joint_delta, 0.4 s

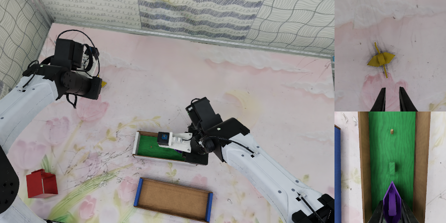R joints 35 113 79 -45 -16 -55, 303 -28 52, -2 34 -94, 100 2 -1, 24. L joints 0 111 83 -39 2 5, 456 291 76, 36 -7 -93, -12 -99 2, 21. Camera 150 12 767, 35 4 -94, 15 -99 1

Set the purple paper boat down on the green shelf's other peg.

R500500500500501500499 L492541543515441388501
